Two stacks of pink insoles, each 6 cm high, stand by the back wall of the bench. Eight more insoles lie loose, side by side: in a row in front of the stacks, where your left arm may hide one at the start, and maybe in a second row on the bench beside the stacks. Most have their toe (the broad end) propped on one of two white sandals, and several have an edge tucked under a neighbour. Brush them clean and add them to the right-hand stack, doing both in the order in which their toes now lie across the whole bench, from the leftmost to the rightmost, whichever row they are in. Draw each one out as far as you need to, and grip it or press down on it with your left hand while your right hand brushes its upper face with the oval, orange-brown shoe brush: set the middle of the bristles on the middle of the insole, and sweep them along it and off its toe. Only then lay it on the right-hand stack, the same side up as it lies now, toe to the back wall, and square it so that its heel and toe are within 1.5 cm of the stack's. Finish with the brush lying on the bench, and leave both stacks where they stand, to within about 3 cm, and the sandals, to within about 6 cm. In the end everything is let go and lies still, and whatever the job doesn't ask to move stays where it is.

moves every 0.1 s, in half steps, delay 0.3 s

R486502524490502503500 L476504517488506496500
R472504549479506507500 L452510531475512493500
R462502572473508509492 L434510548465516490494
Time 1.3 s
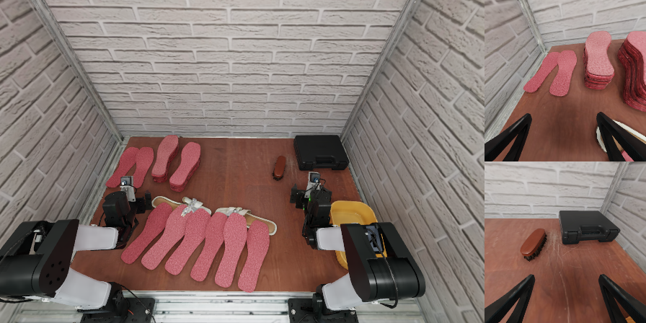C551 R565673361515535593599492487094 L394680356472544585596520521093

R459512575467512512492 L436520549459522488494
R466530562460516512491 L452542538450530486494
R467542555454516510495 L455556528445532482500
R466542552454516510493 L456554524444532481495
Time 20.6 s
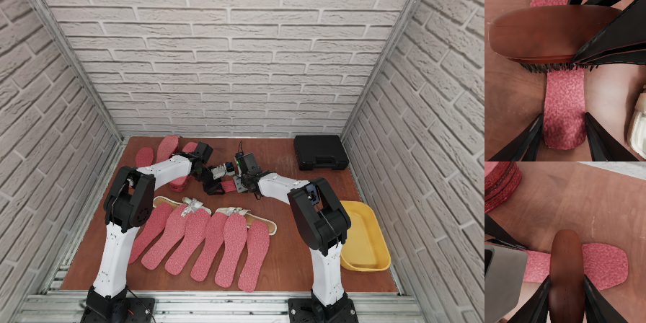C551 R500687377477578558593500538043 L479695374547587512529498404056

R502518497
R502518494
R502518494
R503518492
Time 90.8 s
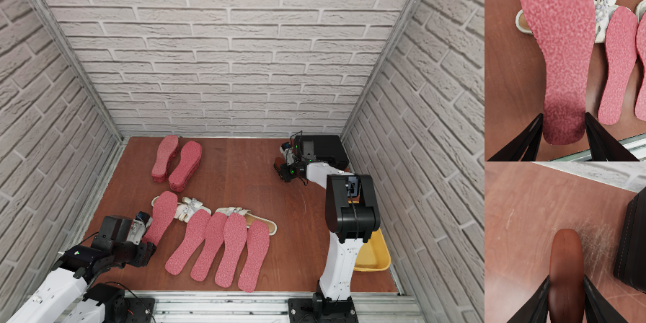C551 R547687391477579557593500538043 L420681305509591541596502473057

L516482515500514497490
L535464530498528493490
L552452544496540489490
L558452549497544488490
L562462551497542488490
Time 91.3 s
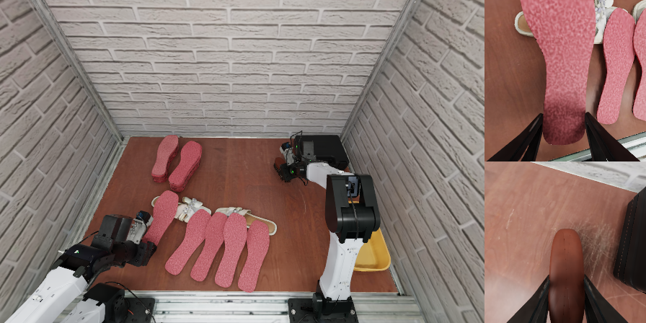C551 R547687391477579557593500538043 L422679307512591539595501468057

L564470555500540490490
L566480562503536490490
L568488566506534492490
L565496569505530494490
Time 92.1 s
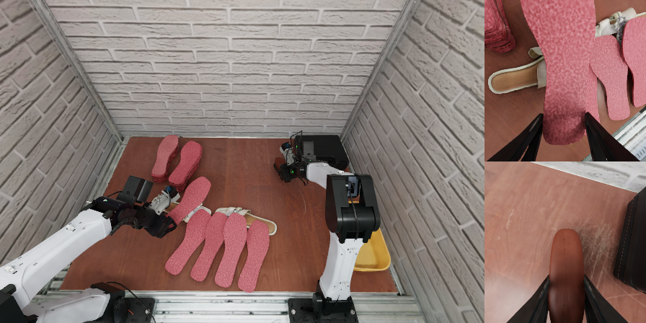C551 R547687391477579557593500538043 L440673326530592526578493438057

L565500569505528494490
L562502569502528494490
L562502567502528494490
L563504562501528496490
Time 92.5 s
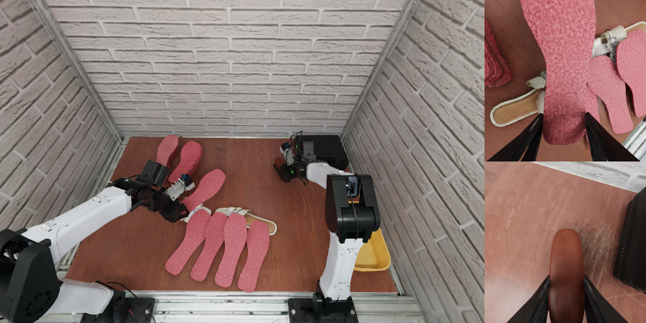C551 R547687391477579557593500538043 L448672337534591524571493429057

L561506555498528496490
L559510551497528498490
L557512550494528498490
L557516547493530499490
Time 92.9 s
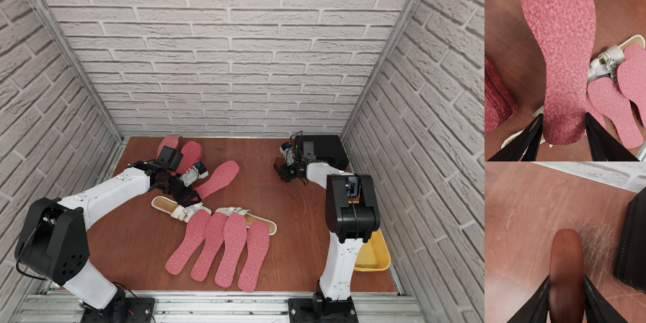C551 R547687391477579557593500538043 L458672351538590522561494421057

L557518545491530498490
L553530539491532498490
L551540535490534500490
L544562525489528501490
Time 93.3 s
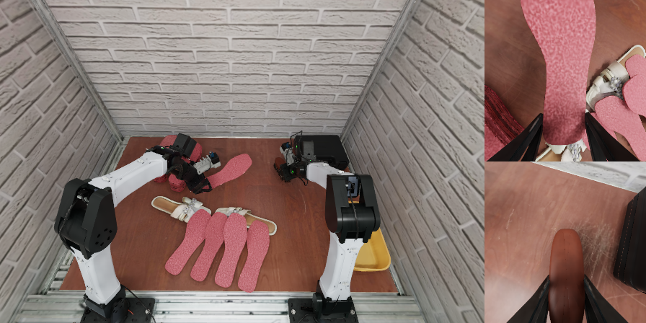C551 R547687391477579557593500538043 L469672365542589519548495413057

L536578516487522500490
L522594497487514500490
L515600491488508499490
L510584490493504499490
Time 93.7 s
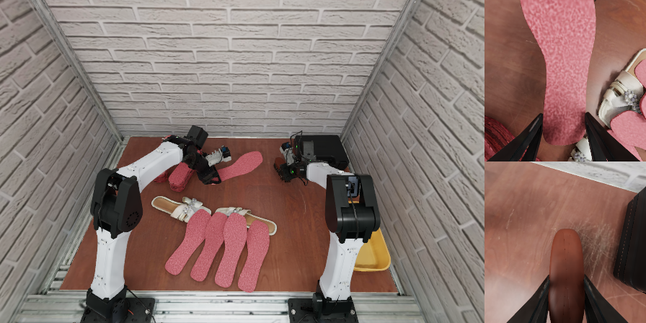C551 R547687391477579557593500538043 L476678375544589513537496407057

L510574490494504498490
R486476499 L509560492495504496490
R473452499 L507552491495502496490
R466430498 L504542488494502498490
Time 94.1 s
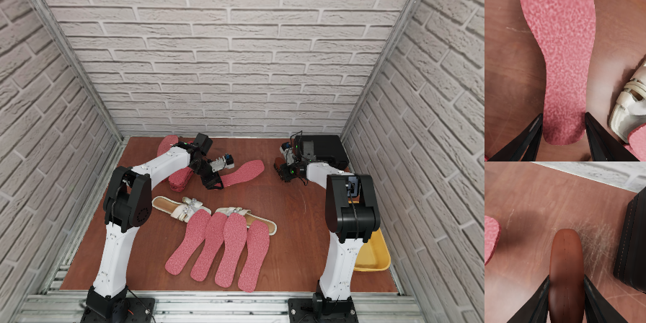C551 R547687391477579557593500538043 L477688375544589510535493406057

R454416497 L503536487493502499490
R443438485 L503532487491502498490
R436468475494502501490 L502530484491502498490
R430504463490504500490 L502530484491502498490
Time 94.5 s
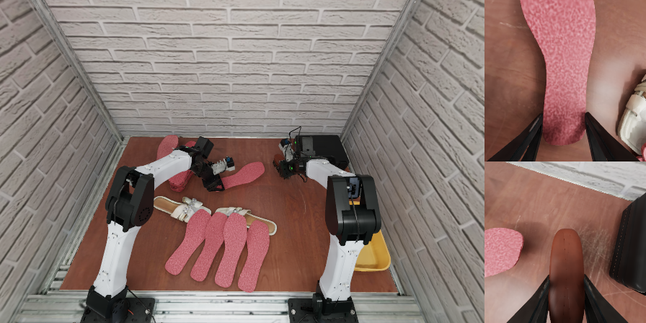C551 R545680392477578558593499538043 L478691375544589511534494406057

R426522462490504500490 L502528484491502498490
R427524460492506501490 L500528484493502499490
R430526460494506501490 L500520487493502499490
R430524463496508499490 L501510493
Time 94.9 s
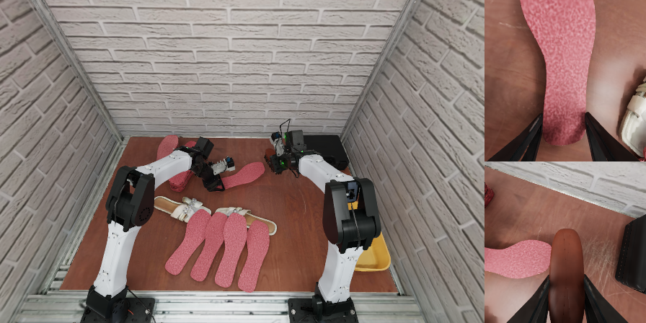C551 R531672389476577559592498540043 L478692375545589510534493406057

R431522468498508499490
R429520470500508500490
R432522470500508500490
R437534471500508500490
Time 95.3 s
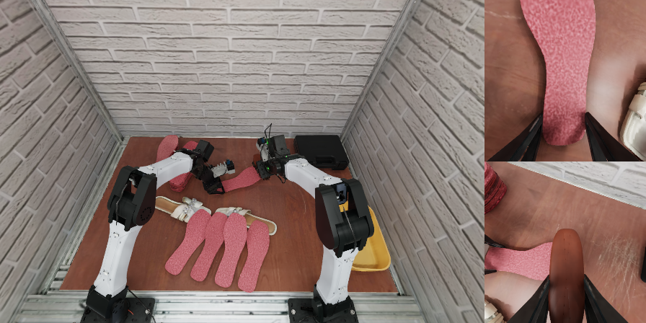C551 R518674384476579556591499540043 L478695373545589507533491406057

R441544471500508500490
R464544482497508500490
R477558484496508499490
R486570489497508498490
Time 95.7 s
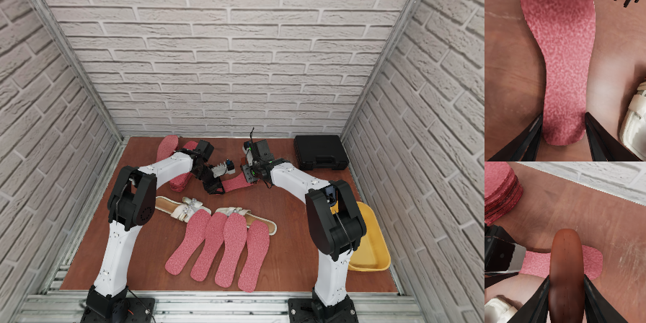C551 R506675379475578558591499541043 L478695373546589507533491406057

R487582487495508496490
R485584483494504495490
R488576486494504495490
R495566491495504496490
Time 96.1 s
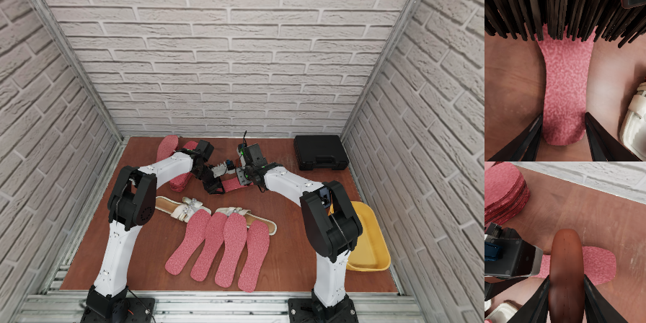C551 R502676378475577559592500539043 L478695374546589507533491406057

R498560493495504496490
R500562490495504496490
R500566487494504495490
R501568486494502495490
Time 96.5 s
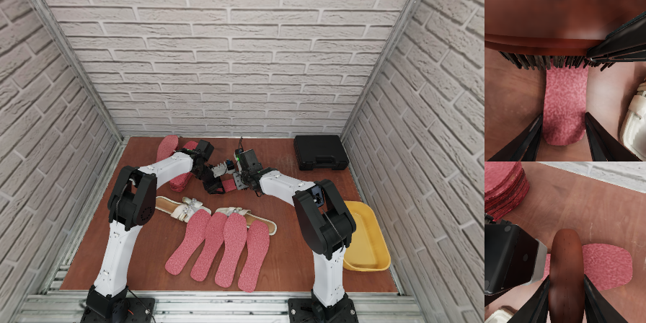C551 R499681377475577559592500539043 L479695374546589507533491406057

R503566487494502495490
R504560488494502495490
R504554488494502495490
R504552488494502495490
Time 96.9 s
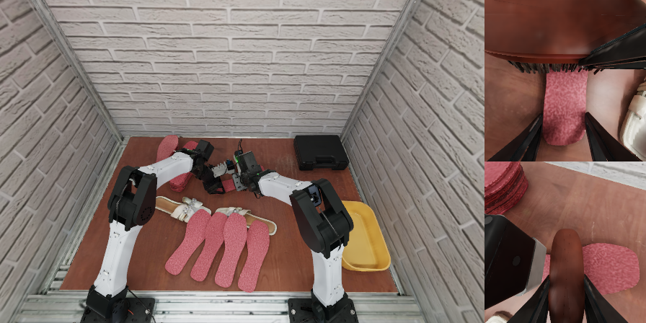C551 R499684377475577559592500539043 L479695374546589507533491406057

R506552487492502494490
R506552487492502494490
R507554485492502494490
R507552485491502495490
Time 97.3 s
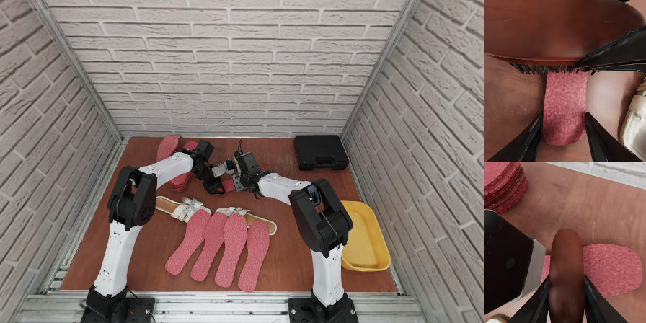C551 R499684377475576560592500539043 L479695374546589507533491406057

R508548483489502494490
R508540481488502496490
R508530481488500496490
R508522481491500495490
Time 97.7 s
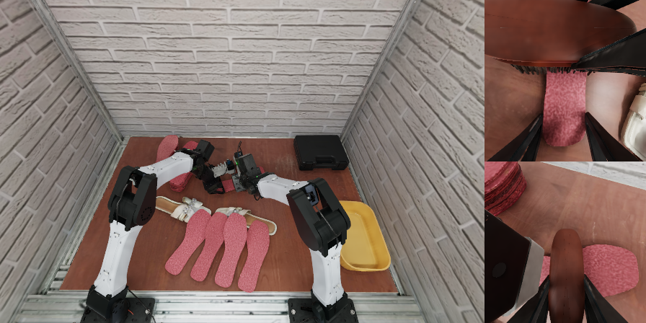C551 R499687378476575561593499538043 L478695374545589508533492406057

R506518482491498495490
R506518482491498495490 L502500497
R505516484491498495490 L502500497
R507514485492498497490 L502500497
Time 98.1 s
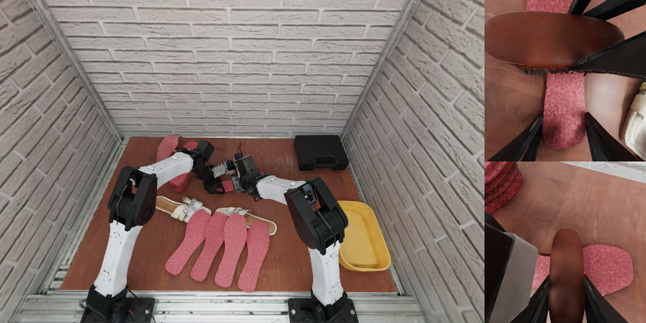C551 R499688378476576561593500537043 L478695374545589508532492406056

R506514487494498495490 L502500497
R506514487494498495490 L502500497
R506512489494498495490
R506512489494498495490
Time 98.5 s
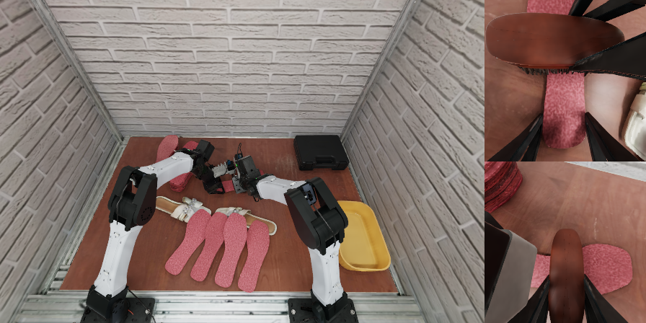C551 R499689377476576560593499537043 L478695374545589508532492406057

R515512494497500490490 L501496498498500499490
R523512500501500483490 L500492500500500500490
R539512508500498484490 L500492500
R556512516500498484490 L500492500
R570512522498500486490 L500492500
R585512528499502489490 L500492500
R598510534500504487490 L500492500
R610512538501508483490 L500492500
R612510539502508481490 L500492500
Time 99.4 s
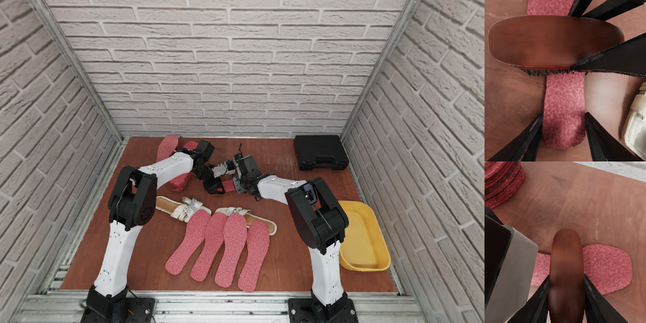C551 R500689378473576559591501541043 L478695374545589508532492406057

R604508539502506484490 L500492500
R600508538502506484490 L500492500
R602508539501508486490 L499492502
R603508540501508486490 L499492502
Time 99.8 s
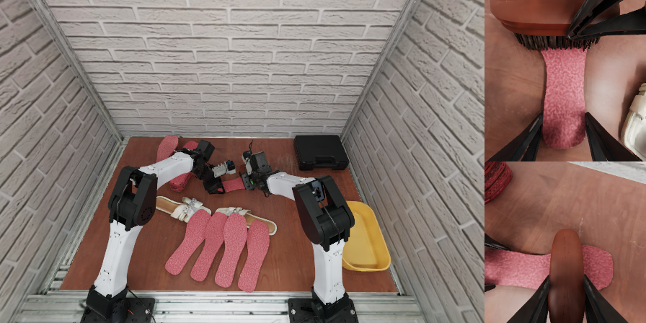C551 R509689382474577558591500541043 L479695374545589508532492406057

R602508542503508487490 L499492502
R601504544503508487490 L499494502
R598502544504508485490 L499494502
R599496545504508485490 L499494502
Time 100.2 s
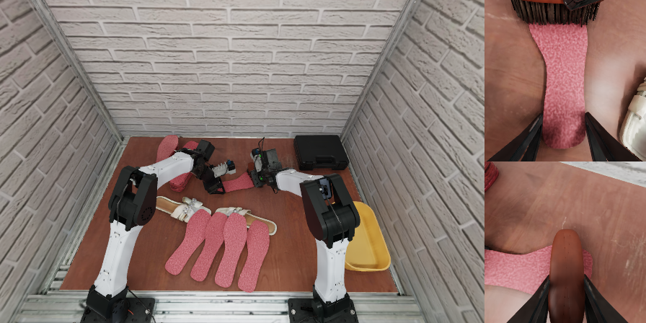C551 R519689386474577558591500541043 L479695373545589507532491406057

R599490545503508487490 L499494502
R604486533503508490490 L498496503
R605482519502508494490 L498496503
R605476509502506497490 L496470502504492498490
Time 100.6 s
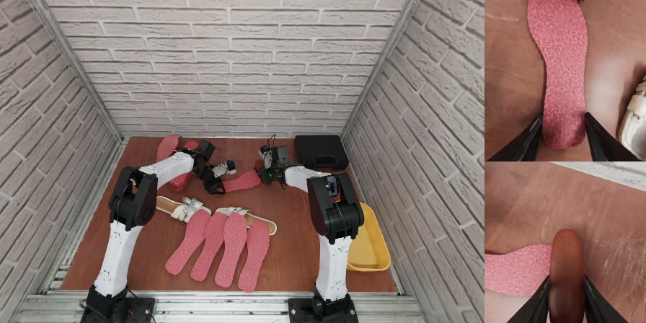C551 R528689390475578557591500541043 L479695373545589507532491406057

R599468504504504501490 L492446501504484495490
R570466504506502502490 L488418503505476494490
R545466507508502499490 L487394510509472492490
R524466511510502497490 L484384520512468491490
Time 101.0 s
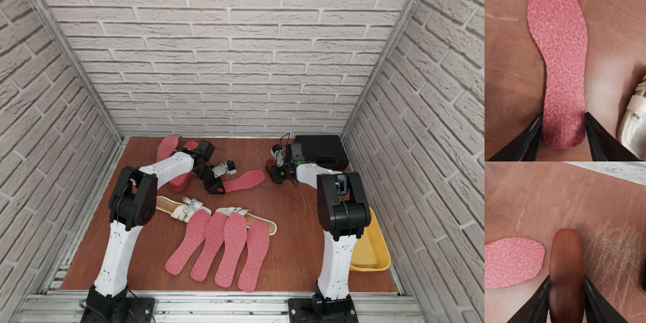C551 R540690390476580555592501539043 L479694373545589506533490406057

R519466512511502496490 L477390520511466493490
R520466513511502496490 L460410519511458496490
R520468513510502497490 L450426519512452497490
R517468514510504497490 L438444520516446500490
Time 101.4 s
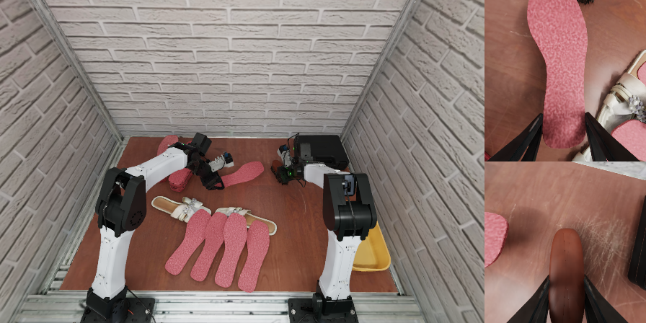C551 R545690389475580554592503539043 L477678372547587513543490410057

R515468517510504497490 L434452532522442502490
R509472517510502497490 L428460540526438503490
R502472520511502499490 L419466545530438504490
R500472520513500500490 L410468549529438502490
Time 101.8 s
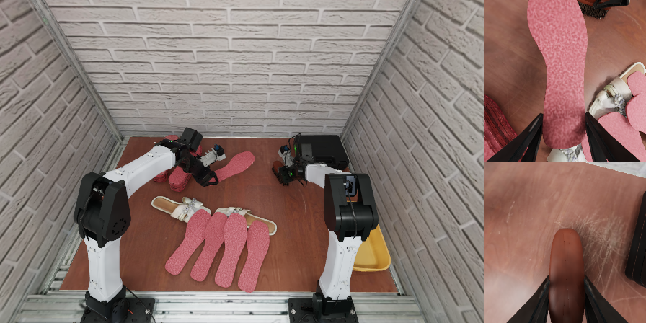C551 R546690388476581553592503538043 L469671369542588523561492421057

R498474522512500501490 L406468551527440501490
R497474520512498501490 L402468553524444499490
R494474521510498503490 L400472549521448499490
R492474519510498503490 L403476543518450499490
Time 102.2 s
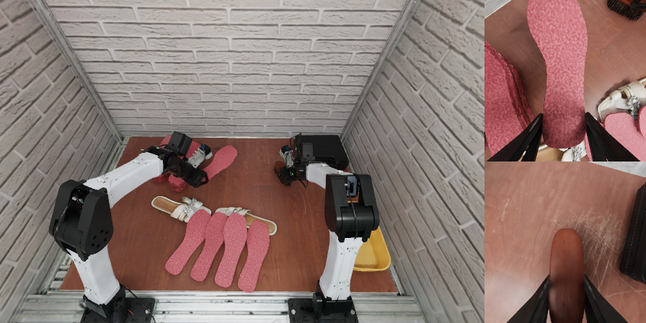C551 R548690388478582553593501537043 L458670369531588535577498437057

R494478518510498503490 L411478539517454501490
R495480516509498502490 L434478535517464501490
R493486512506498502490 L451488533516472500490
R494492508 L461498530514478501490
